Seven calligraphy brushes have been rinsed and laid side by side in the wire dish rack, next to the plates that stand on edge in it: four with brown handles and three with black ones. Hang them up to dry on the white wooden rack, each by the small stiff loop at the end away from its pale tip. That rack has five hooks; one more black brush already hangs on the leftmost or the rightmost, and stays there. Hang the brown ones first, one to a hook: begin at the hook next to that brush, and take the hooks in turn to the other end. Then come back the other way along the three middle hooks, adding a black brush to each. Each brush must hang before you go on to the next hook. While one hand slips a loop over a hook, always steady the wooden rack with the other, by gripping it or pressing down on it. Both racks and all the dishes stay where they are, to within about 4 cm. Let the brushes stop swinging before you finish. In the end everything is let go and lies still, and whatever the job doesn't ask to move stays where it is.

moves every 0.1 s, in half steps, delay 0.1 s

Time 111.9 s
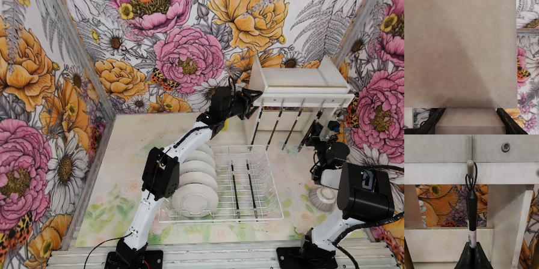C550 R619661400502480598600502498006 L558636409590506544504400504060

R500504500500500500509
R500504500
R500504500
hold
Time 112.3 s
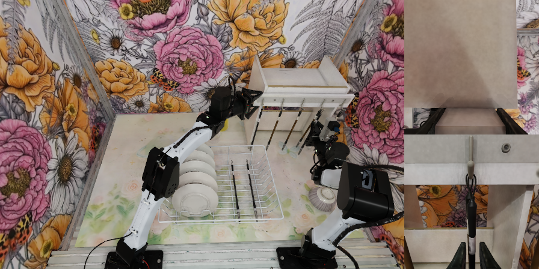C550 R619661400502480598600502498016 L558636409590506544504400504060

R499502487
R500502474
R485508453487500501500
R471506437480498502500
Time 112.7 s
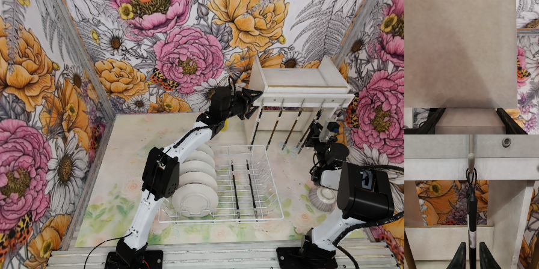C550 R618663399502482598600503498016 L558636409590506544504400504060

R452502437468496501500
R443520448457496501500
R437552458441496503500
R440580457430498506500
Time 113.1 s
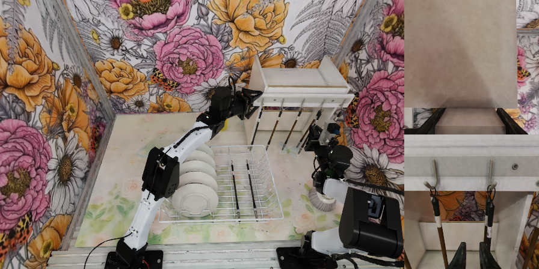C550 R610657389500488599600502501016 L558636409590506544504400504060

R445590456426500505500
R446578454427500503500
R447564452430502503500
R446558447432502502500
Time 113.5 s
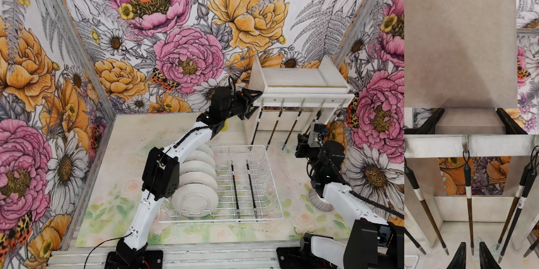C550 R599664384496518598600505503016 L558636409590506544504400504060

R448560441432502502500
R450560437432502502500
R452554434434504503500
R450550433434504503500
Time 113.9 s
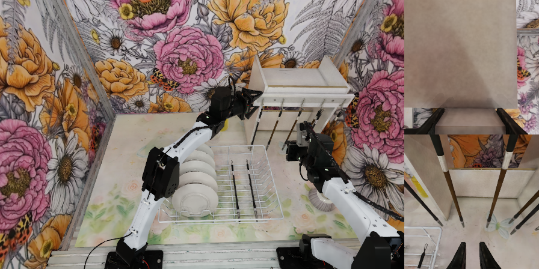C550 R588669378493545589600505505016 L558636409590506544504400504060

R447552434434504503500
R446558433432504502500
R441558437435506502500
R439554440438506501500
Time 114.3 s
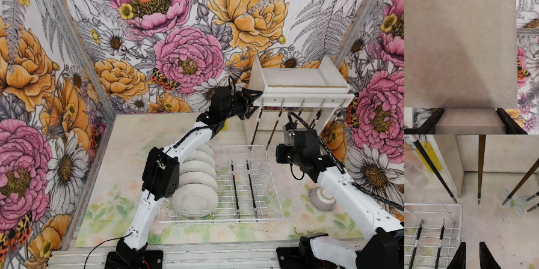C550 R576673371490567574599508506016 L558636409590506544504400504060

R454544450451508500500
R455540455455508500500
R450538459458508499500
R438536463458504499500
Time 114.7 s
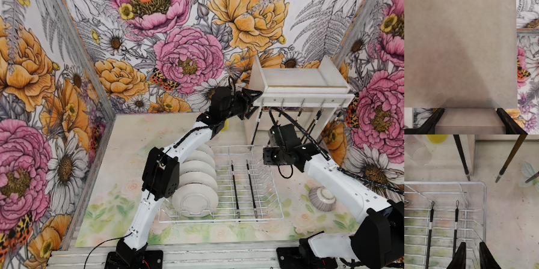C550 R565679366489582557599510505016 L558636409590506544504400504060

R434536466456504498500
R435536464456506498500
R433536464455506500500
R460528463464506501500
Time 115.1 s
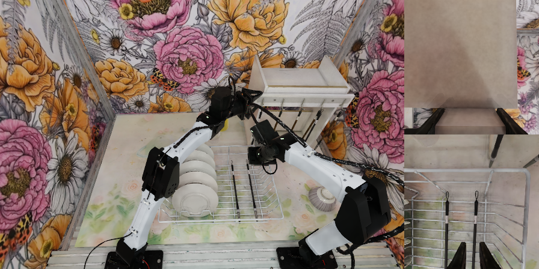C550 R552684366489590542599510505016 L558636409590506544504400504060

R464536463467504500500
R464544463469504500500
R458548469471502498500
R463550469473502497500
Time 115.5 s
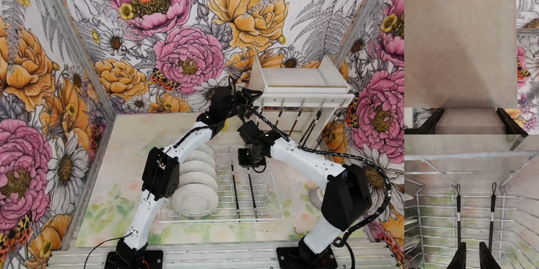C550 R544690364489594532599511503016 L558636409590506544504400504060

R478544474479502499500
R490534479484504499500
R490528482488504500500
R493528481488502500500
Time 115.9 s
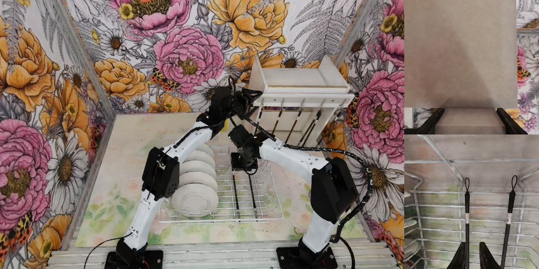C550 R539696363489596526599510502016 L558636409590506544504400504060

R497526479487502499500
R502528478488502497500
R502530475486502496500
R502530475486500496500
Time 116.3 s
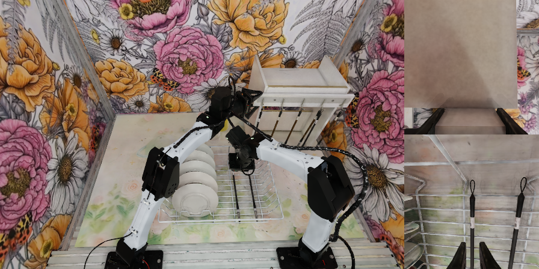C550 R536698364489596526599511502016 L558636409590506544504400504060

R503534473484500495500
R507530474486502496500
R510524473486502496500
R513518473486502496500
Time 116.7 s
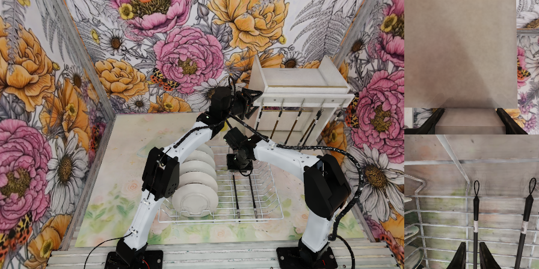C550 R535700364489596526599511502016 L558636409590506544504400504060

R513518473486500496500
R513516473486500496500
R513518473486500496500
R512516474487500494500
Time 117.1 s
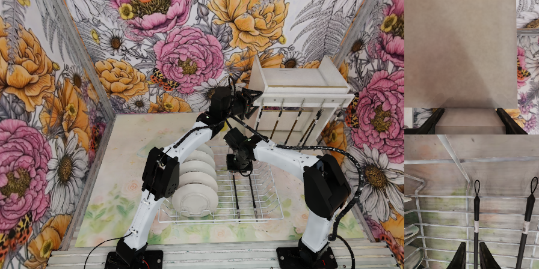C550 R535701364488596525599512502016 L558636409590506544504400504060

R511512479489502495500
R510508485493502496500
R506502490
R503500495
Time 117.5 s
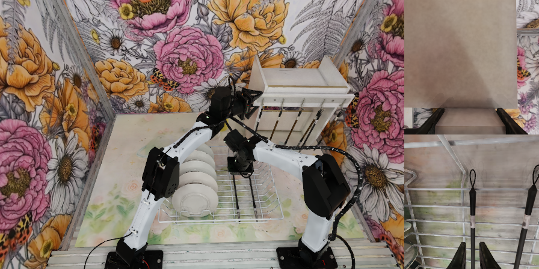C550 R536702361490597521600510501016 L558636409590506544504400504060

hold
R499496502
R498496503
R498496503
R498496503
R498496503
R500496504
R500496504
R500496504
R500496504
R500496504
R500496504
R501498503
R500498504
R501498503
R498504503
R498512503
R496524502
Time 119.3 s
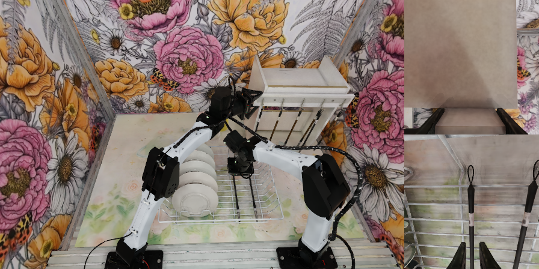C550 R536703360491597520600509501016 L558636409590506544504400504060

R496532500
R498538496
R498538496
R498538496
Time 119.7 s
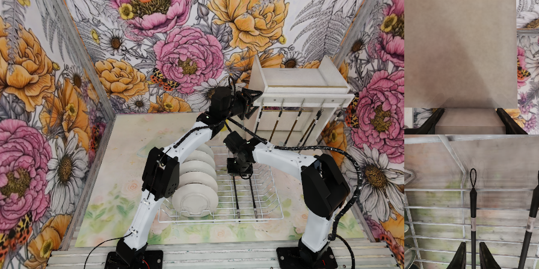C550 R536705361490597522599511501016 L558636409590506544504400504060

R499538494
R499538494
R502538494
R502532494
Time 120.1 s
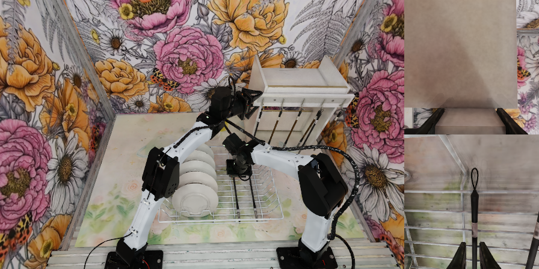C550 R535707361489597522599511501016 L558636409590506544504400504060

R502526494
R502520494
R503520492
R503520492495500497500
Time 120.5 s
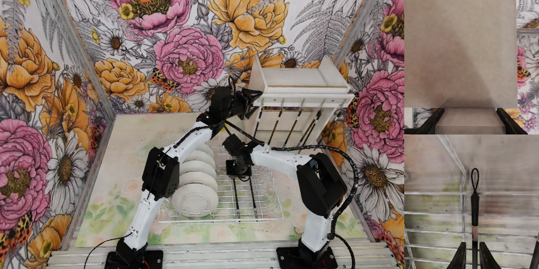C550 R535708361489597522599511501016 L558636409590506544504400504060

R504520493495500497500
R504518493
R503512495
R501506498
R498502499
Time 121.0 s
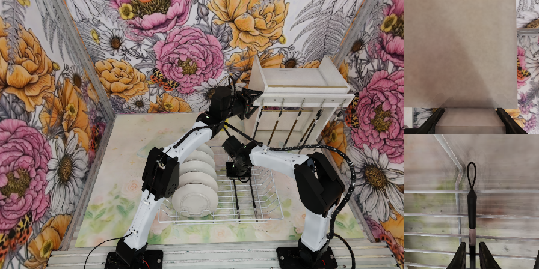C550 R535711360491597521600509501016 L558636409590506544504400504060

hold
R501500498500500500483
R501500498500500500483
R501500498500500500495
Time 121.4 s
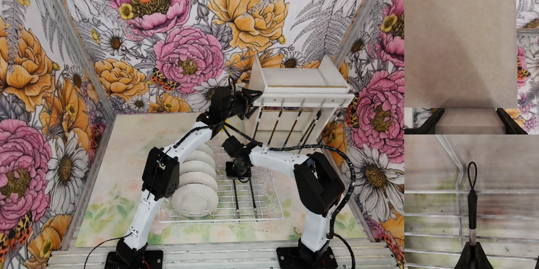C550 R535711360491597521600509501006 L558636409590506544504400504060

R501500498500500500495
R501500498500500500495
R503488499
R503474499
R506452502
R509430501
R517398506503500502495
R524372511510500504495
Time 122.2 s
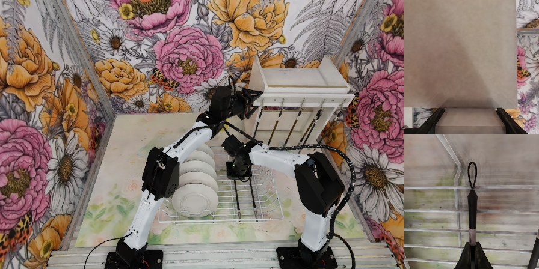C550 R536708360492598519600508500005 L558636409590506544504400504060

R545352512516500505495
R561342512521500504495
R581350511526500500495
R593360509528498497495
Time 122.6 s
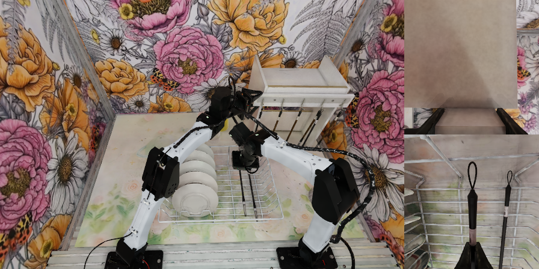C550 R541690362490596526599511499005 L558636409590506544504400504060

R610376510534498495495
R618388511539498491495
R626396511544498490495
R627408509545496488495
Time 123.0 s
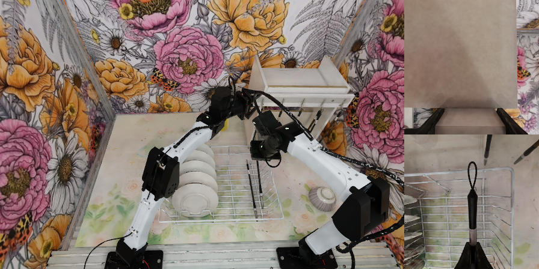C550 R557673364491591541599511498005 L558636409590506544504400504060

R612422517547496489495
R594428527551494490495
R560442528545494493495
R545450538549494493495
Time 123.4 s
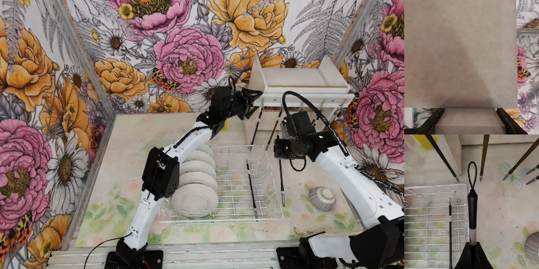C550 R575665364496582557600507498005 L558636409590506544504400504060

R538454545555494495495
R540458549563496497495
R538448552570498497495
R531438560575498498495
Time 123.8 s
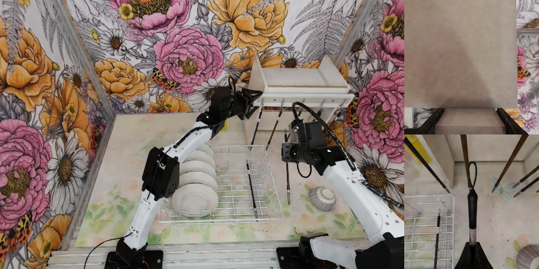C550 R583667366498571570600504499005 L558636409590506544504400504060

R529432563578496500495
R530426564579498498495
R530422561581498499495
R526412559584496499495
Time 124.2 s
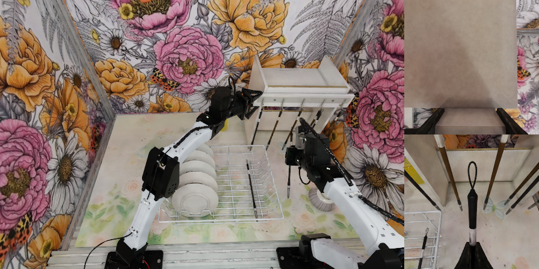C550 R589671372501552585600503497005 L558636409590506544504400504060

R527406558585496497495
R530400554588496496495
R528398553589496495495
R528402549587496493495
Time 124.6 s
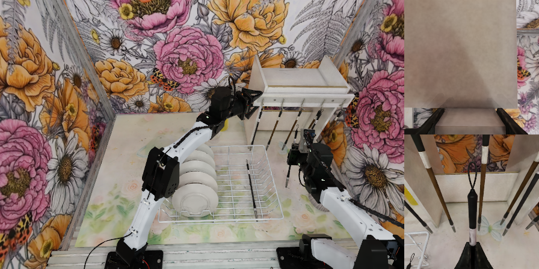C550 R595672378502529596600504496005 L558636409590506544504400504060

R527398543587496493495
R518388528575496493495
R510384525569496492495
R503394521559496492495
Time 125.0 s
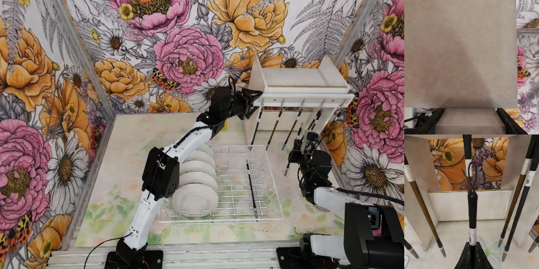C550 R599672385503506600600504497005 L558636409590506544504400504060

R505414522552498493495
R506424516544500494495
R504422512539500494495
R500422512534500495495
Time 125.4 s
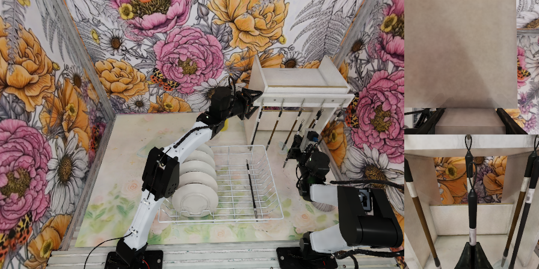C550 R599669389502493600600504498005 L558636409590506544504400504060

R498428515529500495495
R497434517527498495495
R499434516525500494495
R498432511524500496495
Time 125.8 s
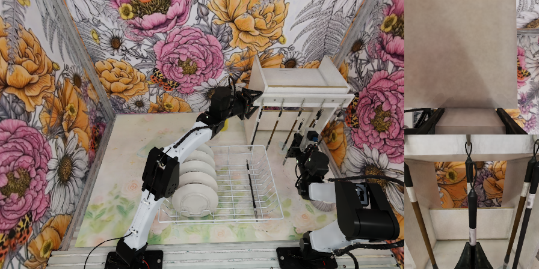C550 R599669390502490599600504498005 L558636409590506544504400504060

R500432507524500496495
R500432507524500496495
R501434506524500496495
R501434506524500496495
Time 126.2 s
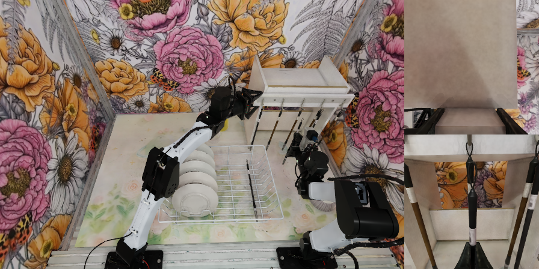C550 R599668391502489599600503498005 L558636409590506544504400504060

R501442503519500496495
R500462500514500497495
R501480498507500497495
R501488498
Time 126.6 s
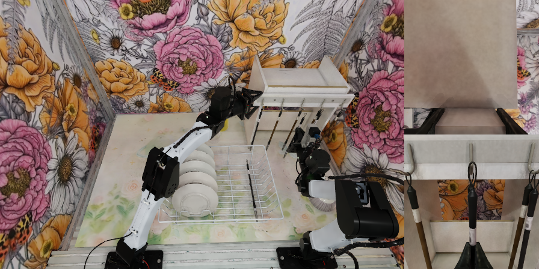C550 R599661392502481598600502498005 L558636409590506544504400504060

R498494499
R498496499
R498496499
hold
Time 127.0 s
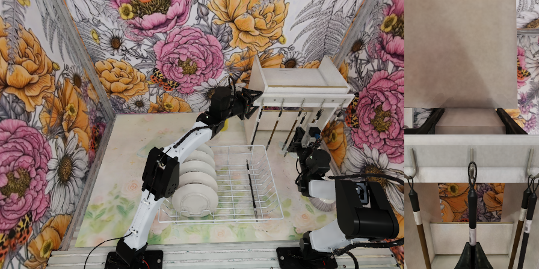C550 R599660392502480598600502498005 L558636409590506544504400504060

hold
hold
R500506500
R500506500
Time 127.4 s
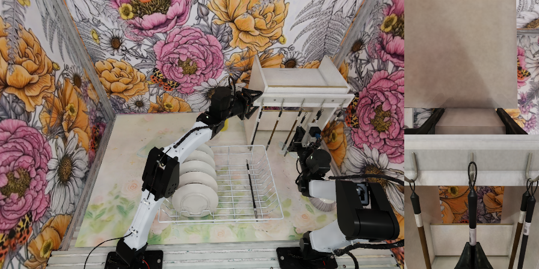C550 R599659392502479598600501498005 L558636409590506544504400504060

R500506500
R500504500
R500504500
R500504500
R500504500
R500504500
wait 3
R500500507
R500498512
R498496518
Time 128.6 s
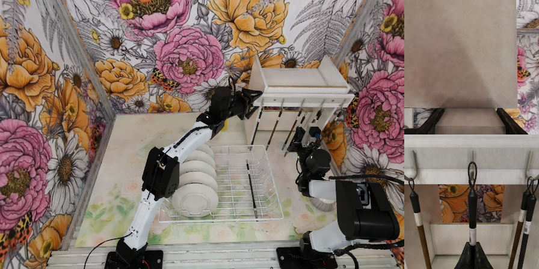C550 R599660392502480598600501498005 L558636409590506544504400504060

R499500521
R499508516
R499516513
R498518511
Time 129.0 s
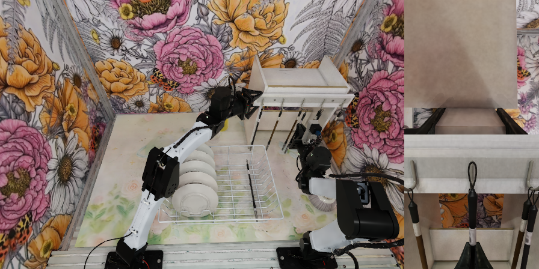C550 R599657394502478597600501498005 L558636409590506544504400504060

R499516509
R499516509
R499516509
R498514506
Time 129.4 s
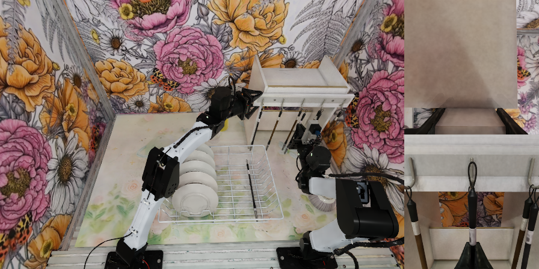C550 R599658394502479598600501498005 L558636409590506544504400504060

R498506503
hold
hold
hold
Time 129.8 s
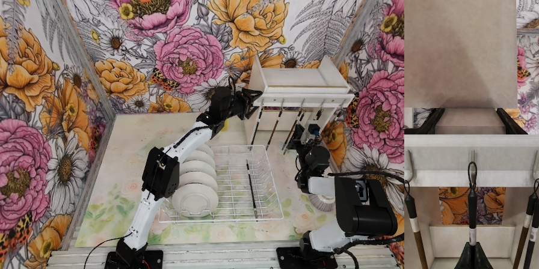C550 R599659395502480598600501499005 L558636409590506544504400504060

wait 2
R502500504
R502500508
R502500511
R502500511
R501500510
R502500508
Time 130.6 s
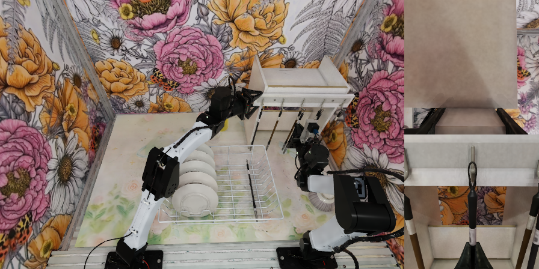C550 R599660397502480598600502499005 L558636409590506544504400504060

R502502508
R502504508
R501504510
R501498510
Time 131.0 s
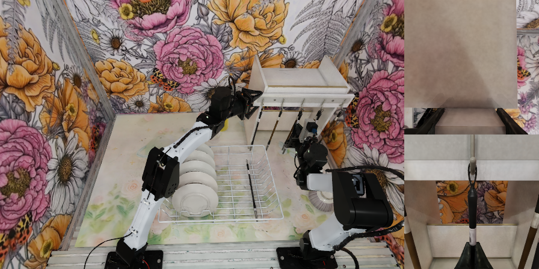C550 R599662398501482598600502499005 L558636409590506544504400504060

R500494504
R500490500
R502488497507502500495
R502488497507502500495
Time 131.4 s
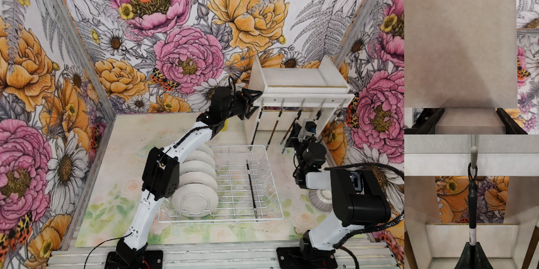C550 R599663400501482598600502499005 L558636409590506544504400504060

R502488497
R502490497
R502490497
R501494498
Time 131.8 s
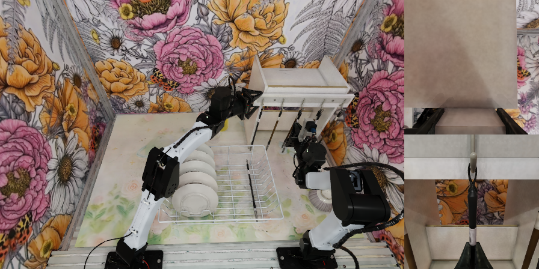C550 R599662400502480598600502498005 L558636409590506544504400504060

hold
hold
R500504500
R500504500
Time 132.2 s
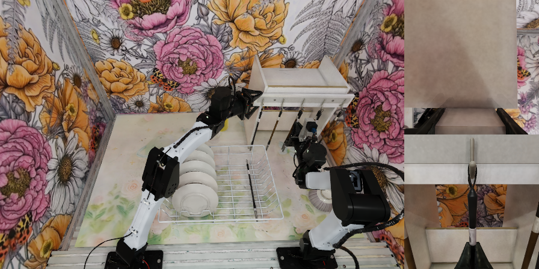C550 R599661399502479598600502498005 L558636409590506544504400504060

R500504500
hold
hold
R500504500
hold
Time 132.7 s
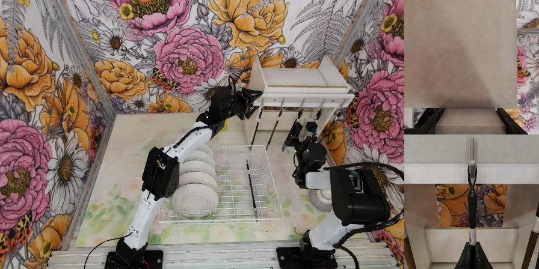C550 R599661399502479598600502498005 L558636409590506544504400504060

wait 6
R501502498497500501514
R498502499497498501512
R498502499497498501509
hold
